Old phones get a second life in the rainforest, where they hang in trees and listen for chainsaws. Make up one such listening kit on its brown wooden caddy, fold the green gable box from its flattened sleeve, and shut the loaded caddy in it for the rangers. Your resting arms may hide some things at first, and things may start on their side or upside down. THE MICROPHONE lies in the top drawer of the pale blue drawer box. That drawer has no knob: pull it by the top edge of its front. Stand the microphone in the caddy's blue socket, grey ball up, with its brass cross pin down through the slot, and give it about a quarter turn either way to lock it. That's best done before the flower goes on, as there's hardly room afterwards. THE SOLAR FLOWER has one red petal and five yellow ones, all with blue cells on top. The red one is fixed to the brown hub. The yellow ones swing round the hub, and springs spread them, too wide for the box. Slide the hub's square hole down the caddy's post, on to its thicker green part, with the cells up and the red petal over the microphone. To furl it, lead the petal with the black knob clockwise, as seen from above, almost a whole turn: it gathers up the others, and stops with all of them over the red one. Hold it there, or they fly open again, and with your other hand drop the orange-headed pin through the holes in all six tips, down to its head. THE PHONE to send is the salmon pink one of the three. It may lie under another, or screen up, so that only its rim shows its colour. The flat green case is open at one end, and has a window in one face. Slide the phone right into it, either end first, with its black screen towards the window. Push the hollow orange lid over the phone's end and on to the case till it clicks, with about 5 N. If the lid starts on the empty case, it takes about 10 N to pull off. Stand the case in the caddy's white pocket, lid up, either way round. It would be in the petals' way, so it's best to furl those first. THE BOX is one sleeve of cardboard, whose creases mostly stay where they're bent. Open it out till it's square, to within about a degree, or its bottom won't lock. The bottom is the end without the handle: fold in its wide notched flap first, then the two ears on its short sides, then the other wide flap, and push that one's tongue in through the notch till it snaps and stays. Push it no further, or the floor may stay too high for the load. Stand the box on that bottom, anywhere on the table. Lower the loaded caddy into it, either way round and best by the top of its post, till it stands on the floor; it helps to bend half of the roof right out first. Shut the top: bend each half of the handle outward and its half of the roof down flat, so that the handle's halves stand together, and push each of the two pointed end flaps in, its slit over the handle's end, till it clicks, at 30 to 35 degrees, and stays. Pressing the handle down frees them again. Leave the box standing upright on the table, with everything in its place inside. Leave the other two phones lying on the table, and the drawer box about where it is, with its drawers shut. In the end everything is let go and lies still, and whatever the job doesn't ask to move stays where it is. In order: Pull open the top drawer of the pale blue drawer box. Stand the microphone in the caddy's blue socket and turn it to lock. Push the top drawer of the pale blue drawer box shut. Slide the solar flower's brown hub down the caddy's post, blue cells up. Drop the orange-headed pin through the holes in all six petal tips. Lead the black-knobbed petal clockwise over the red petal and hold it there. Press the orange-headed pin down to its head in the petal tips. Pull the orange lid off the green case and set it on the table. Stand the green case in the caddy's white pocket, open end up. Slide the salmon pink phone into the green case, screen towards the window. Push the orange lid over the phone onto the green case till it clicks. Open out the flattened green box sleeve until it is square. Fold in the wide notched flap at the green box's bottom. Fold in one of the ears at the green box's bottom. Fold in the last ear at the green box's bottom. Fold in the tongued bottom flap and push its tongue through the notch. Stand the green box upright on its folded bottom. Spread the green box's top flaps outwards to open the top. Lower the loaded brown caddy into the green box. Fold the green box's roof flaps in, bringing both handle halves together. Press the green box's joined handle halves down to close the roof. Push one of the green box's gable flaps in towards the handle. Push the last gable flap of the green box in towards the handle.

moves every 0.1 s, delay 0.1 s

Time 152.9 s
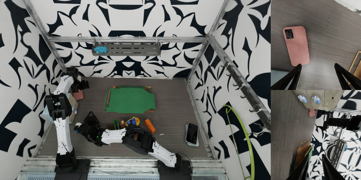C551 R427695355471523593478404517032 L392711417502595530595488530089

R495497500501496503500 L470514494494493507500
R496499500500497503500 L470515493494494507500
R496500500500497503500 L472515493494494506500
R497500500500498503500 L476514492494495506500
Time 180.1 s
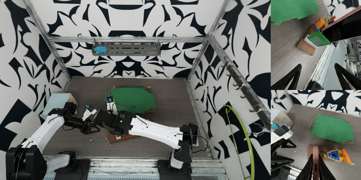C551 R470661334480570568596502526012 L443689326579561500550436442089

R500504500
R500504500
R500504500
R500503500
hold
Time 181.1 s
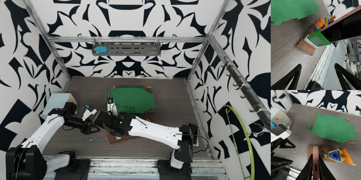C551 R470665334480570569597502526012 L443689326579561500550436442089

R499526501
R500524501
R500522501
R500521501
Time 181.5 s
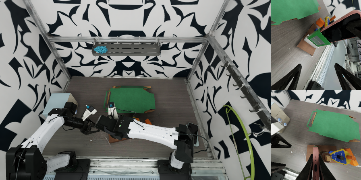C551 R470674334481571568597501526012 L443689326579561500550436442089

R500522501
R500522501
R500516501
R499514501
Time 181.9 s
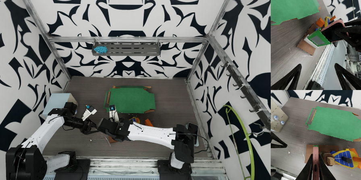C551 R470682334481570568597502526012 L443689326579561500550436442090

R499512501
R499513501
R499513501
R499510501
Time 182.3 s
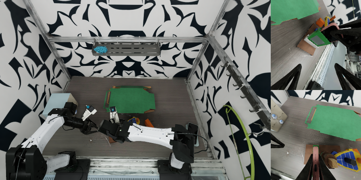C551 R470685334480570569597502526012 L443689326579561500550436442089

R499510501
R499512501
R499514501
R499516500
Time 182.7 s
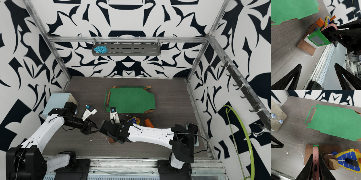C551 R471686335480570569597502526012 L443689326579561500550436442089

R498516501
R498516501
R498516501
R498516501
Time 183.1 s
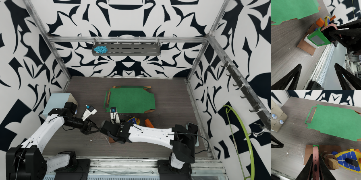C551 R471686335479569569596503526012 L443689326579561500550436442090

R498516501
R498516501
R498516501
R498516501
R498516500
R498516501
R498516500
R498516501
R498515501
R498508500
R498501500
R498494500
R499487500
R499480500
R499476501
R499475501
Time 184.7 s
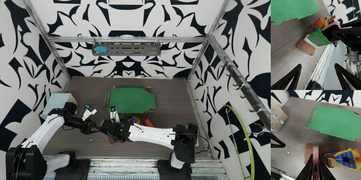C551 R471683334480570568596502526012 L443689326579561500550436442090

R499475500
R500474500
R500474500
R500474500
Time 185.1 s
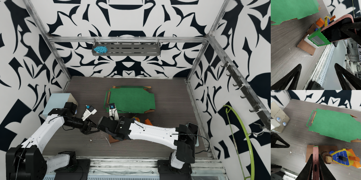C551 R471676334480570568596502526012 L443689326579561500550436442089

R500474500
R500474500
R499475499
R500477499
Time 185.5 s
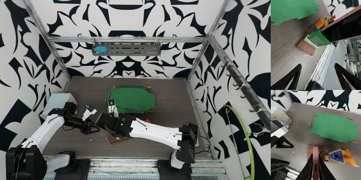C551 R471667335479570569596503527012 L443689326579561500550436442090

R499480499
R500481500
R499481500
R499488500
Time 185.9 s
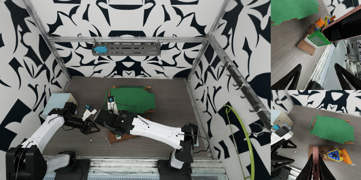C551 R471659335479570569596503527012 L443689326579561500550436442090

R499495499
R500502499500501497490
R499502500
R498501501
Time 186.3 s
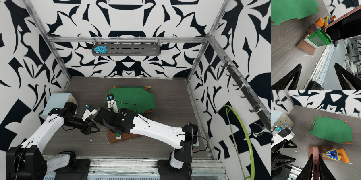C551 R471657334479570568596502527012 L443689326579561500550436442090

R497501501
R498500501
R499498501
R500497501
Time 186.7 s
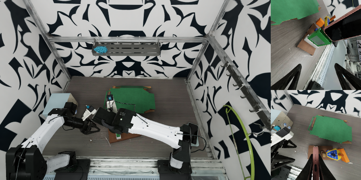C551 R471658335481571568597501526012 L443689326579561500550436442090

R500497501
hold
hold
hold
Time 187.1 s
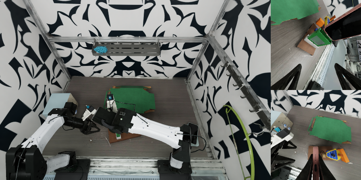C551 R471657335481570569597501525012 L443689326579561500550436442090

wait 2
R498501498499498499490
R497501497499496499490
R497501497499496499490
R498501497499497499490
R498501497499497500490
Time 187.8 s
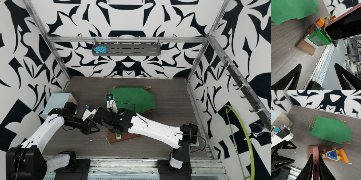C551 R471657335481570569597501525012 L443689326579561500550436442090

R498502497
R498502498
R498501498
R499501498
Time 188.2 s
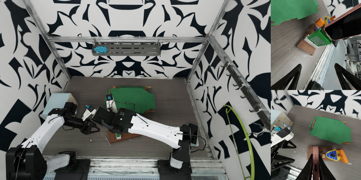C551 R471657335481570569596500527012 L443689326579561500550436442090

R500501498
hold
hold
hold
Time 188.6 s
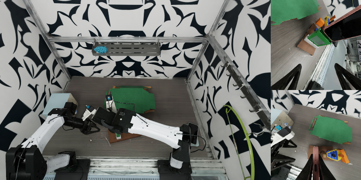C551 R470658335480571568596500528012 L443689326579561500550436442090

R501498500
R501498500
R501497500
R502499500
R502501500
R502503500
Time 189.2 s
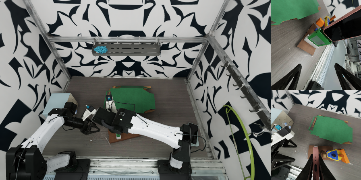C551 R470658334480571568596501528012 L443689326579561500550436442090

R501504500
R500504501
R500504501501501501490
R500505501
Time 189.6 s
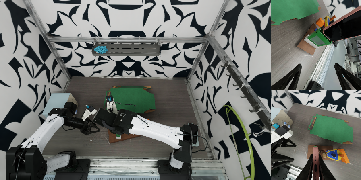C551 R471660334480571568596500528012 L443689326579561500550436442090

R500507501
R500506501
R500504502
R501502502
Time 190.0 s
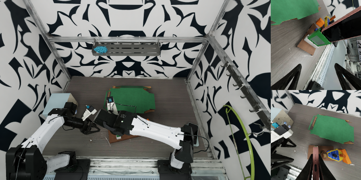C551 R471661334479570568596502528012 L443689326579561500550436442090

R501501502
R501501502
R501501502
R501501502
R501501502
R501501502
R501501502
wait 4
R501509501
R500517501
R500524501
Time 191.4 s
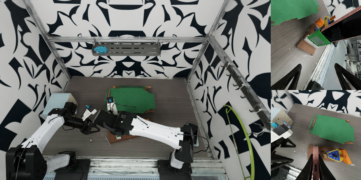C551 R471663334479570568596502528012 L443689326579561500550436442090

R500525500
R501523500
R500521500
R500521500
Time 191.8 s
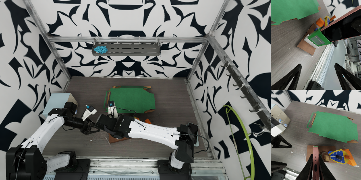C551 R471672335481570569597501526012 L443689326579561500550436442090

R500521499
R500521499
R500520499
R499512500
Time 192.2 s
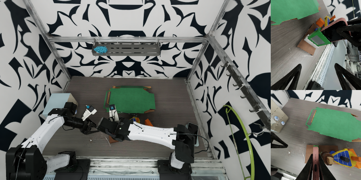C551 R471680334481570569597501526012 L443689326579561500550436442090

R499510500
R499509500
R499511499
R499510499
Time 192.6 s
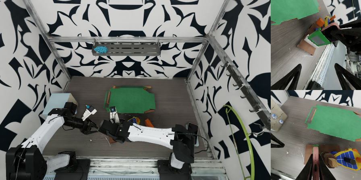C551 R471685334480570569596501526012 L443689326579561500550436442090

R499506499
R499506500
R498507500
R498509500
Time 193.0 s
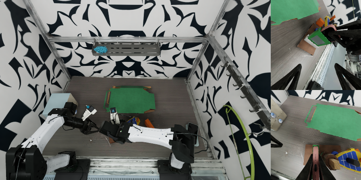C551 R471687334480570569596502526012 L443689326579561500550436442090

R498509500
R498507500
R498505499
R498504499
